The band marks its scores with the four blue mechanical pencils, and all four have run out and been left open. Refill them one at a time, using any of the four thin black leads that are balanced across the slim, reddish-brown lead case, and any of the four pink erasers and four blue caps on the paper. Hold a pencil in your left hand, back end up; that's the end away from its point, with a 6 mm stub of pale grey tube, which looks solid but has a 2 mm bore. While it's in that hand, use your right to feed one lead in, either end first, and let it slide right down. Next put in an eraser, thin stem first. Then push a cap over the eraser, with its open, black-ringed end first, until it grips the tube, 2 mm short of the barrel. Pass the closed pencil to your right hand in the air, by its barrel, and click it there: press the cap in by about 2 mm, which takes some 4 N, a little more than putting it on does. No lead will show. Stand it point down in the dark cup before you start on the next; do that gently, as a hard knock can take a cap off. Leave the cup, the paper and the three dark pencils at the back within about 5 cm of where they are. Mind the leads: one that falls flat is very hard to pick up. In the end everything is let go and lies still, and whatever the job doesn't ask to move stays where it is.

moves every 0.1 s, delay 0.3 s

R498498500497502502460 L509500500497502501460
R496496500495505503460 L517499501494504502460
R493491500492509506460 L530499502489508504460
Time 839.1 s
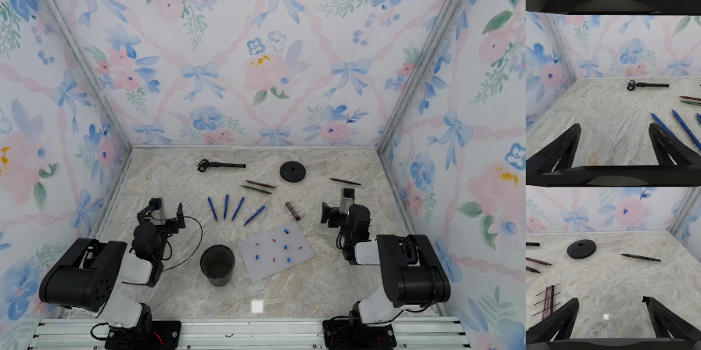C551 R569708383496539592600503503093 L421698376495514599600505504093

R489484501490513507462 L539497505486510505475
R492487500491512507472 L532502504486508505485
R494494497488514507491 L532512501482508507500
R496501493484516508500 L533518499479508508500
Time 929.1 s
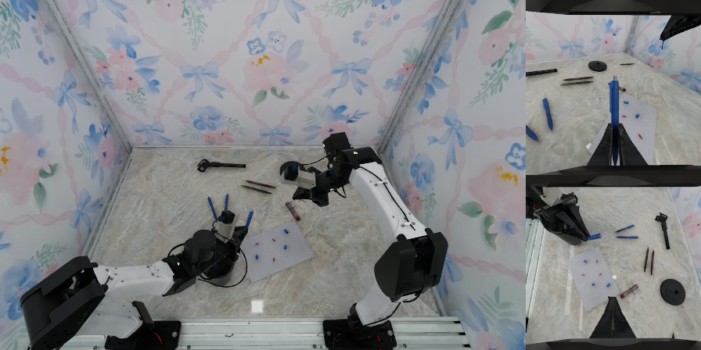C551 R524667362434574513511492599000 L491690348567523571574481436009

R479441483502516526500 L506430476526501472492
R477438484503516527500 L500431482524500474492
R480452491503511521500 L495437491519498477492
R479455492502512521500 L494448495515498481492
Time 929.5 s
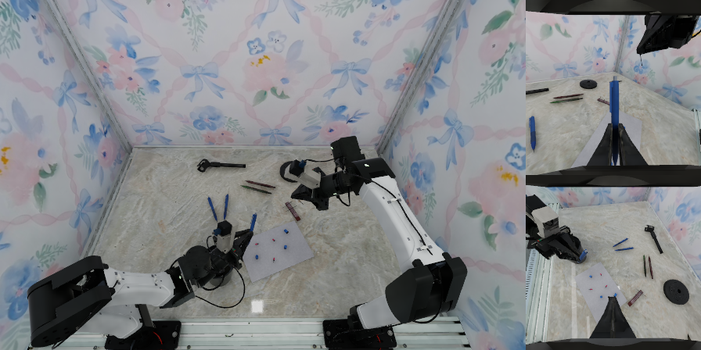C551 R522659357426563522526496596000 L495682341572503569569482429009

R477453492502513522500 L494460497511498486492
R481460493502511518500 L495468498508498489492
R480452494505513520500 L495472497507499490492
R478450497505516521500 L496473497506499490492
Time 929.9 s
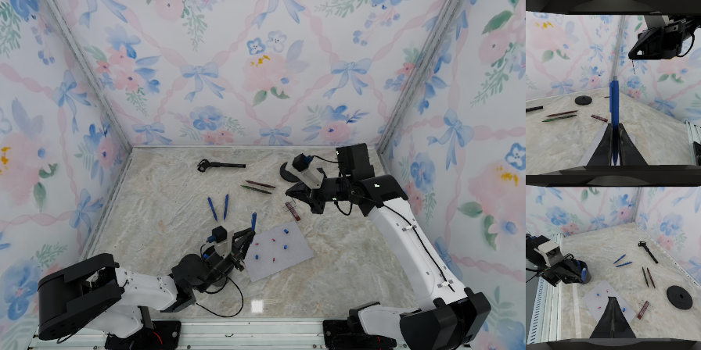C551 R514649351418549530537505593000 L495673339571487569567482428009

R482460498504514518500 L496475498506499491492
R481458501505515519500 L497479498505500492492
R480457504506517520500 L498484499503500494492
R483463504506514517500 L499489499502500496492
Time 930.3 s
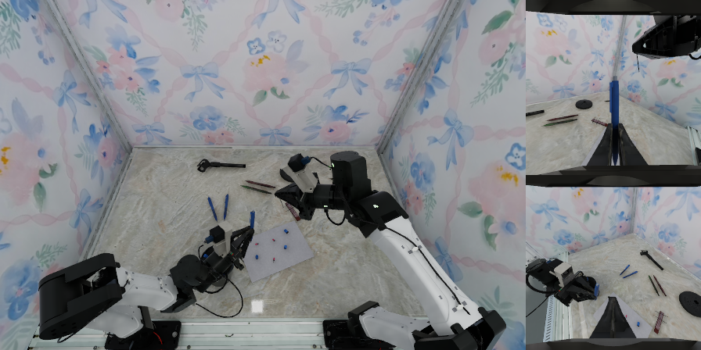C551 R507642347415538537544512589000 L494670339569481570567482428009

R484463506506514518500 L500494500
R487464510507514518500 L500496500
R491466508507512516500 L501497500
R490468507507510516500
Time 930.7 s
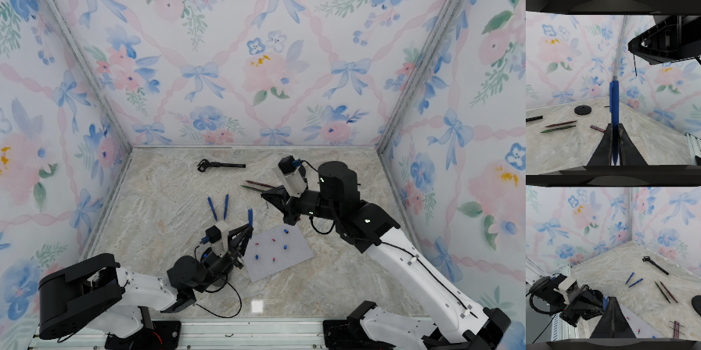C551 R500639346416532543550517585000 L494667339568477569567481428009

R492468510507511515500
R494471508506509514500
R495475506506507512500
R497478504506506510500
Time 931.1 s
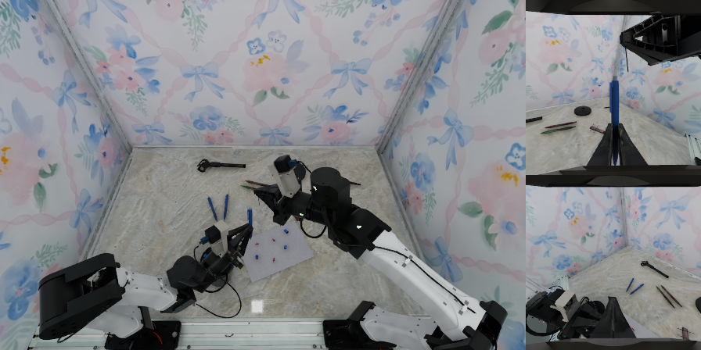C551 R496638347417526550555520581000 L494667339568477569566481428009

R496480502506504509500
R497480501506503508500 L500502500
R498480501506503508500 L500502500
R498481500506503508500
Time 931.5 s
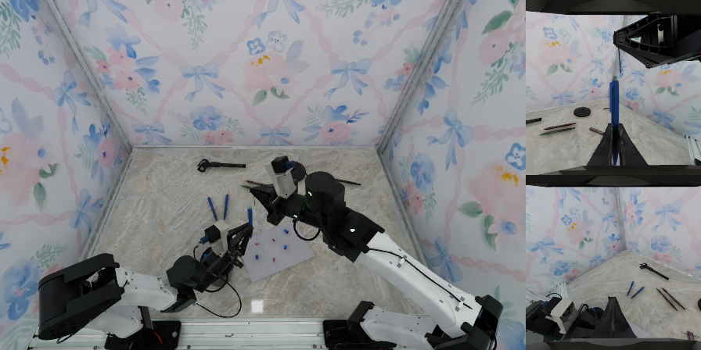C551 R494639347418523553557521579000 L494666339568476569566480428009

R497481500506503508500
R498479500506503508500
R500477501506503509500
R501476502506503509500
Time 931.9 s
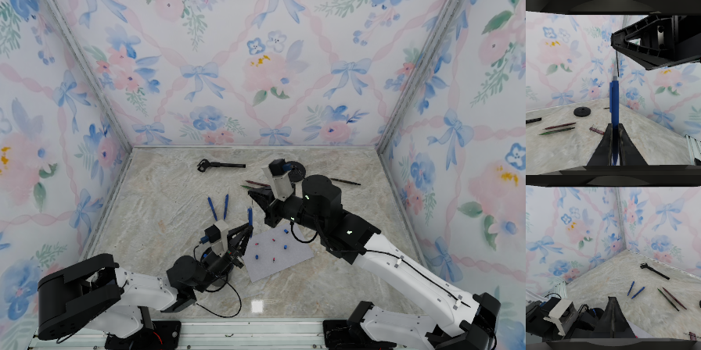C551 R493641346418523553557521579000 L494666339568476569566481428009

R501476502505502509500
R501475501505502508500
R501474501505502508500
R501475501505502508500
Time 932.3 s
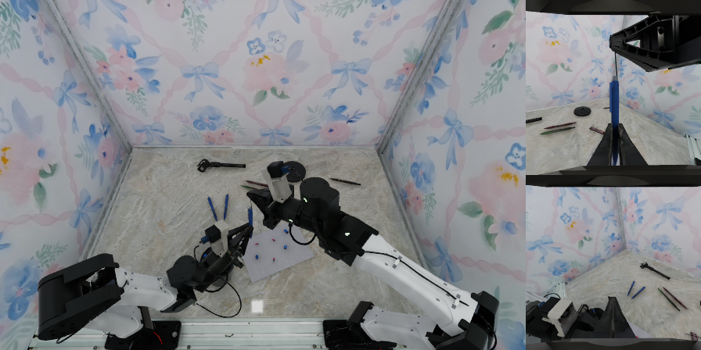C551 R493641346419523553558521579000 L494667339568477569566481428009

R501477500505501507500
R501481499504501505500
R501487498503500503500
R501492499
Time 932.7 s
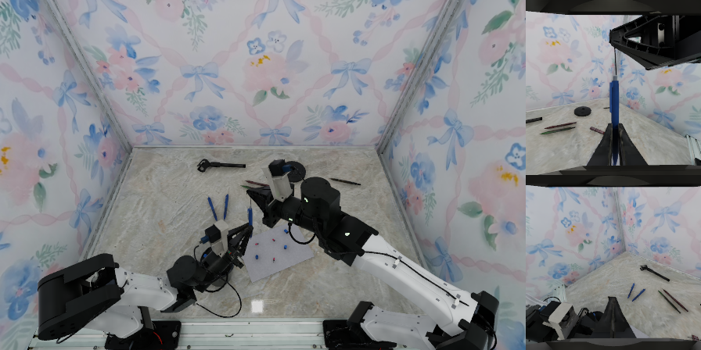C551 R492638347419518555558522579000 L494667339568477569567481428009

R501496500
hold
hold
hold
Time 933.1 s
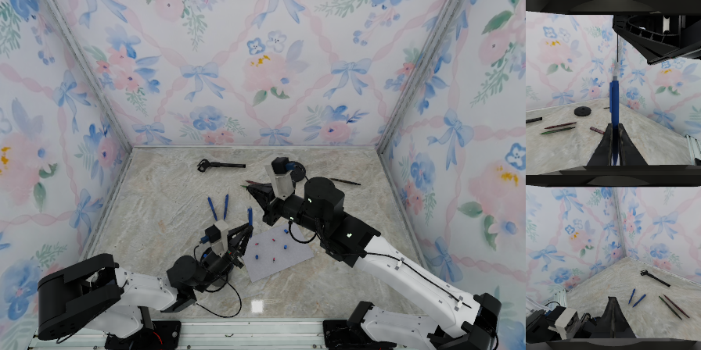C551 R493634347418514556557521579000 L494667339568477569567481428009

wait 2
R500502500
R500502500
R500502500
R500502500
R500502500
R500504500
R500506501
R500507501499500499500
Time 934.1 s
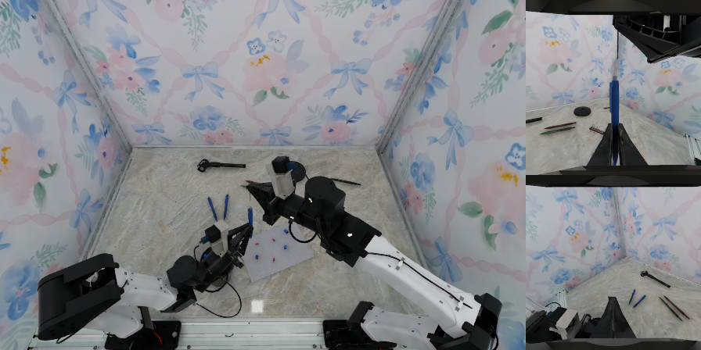C551 R493634347418514556557521579000 L494667339568476569566481428009

R500510500
R499512500498500498500
R499514500
R500514500
R500514500
R500513500
R500512500
R500512500
R499510500
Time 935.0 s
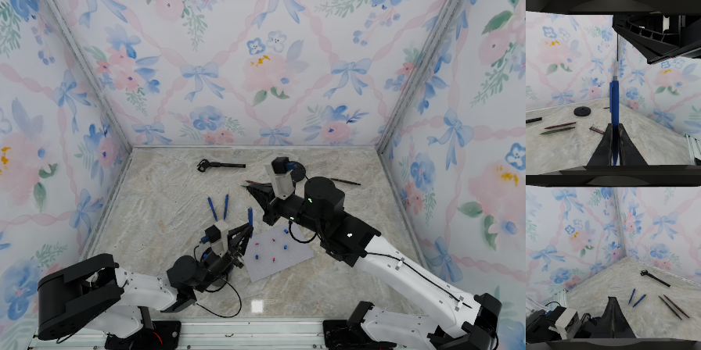C551 R493635347418515556558521579000 L494667339568476569566481428009

R499504500
hold
hold
hold
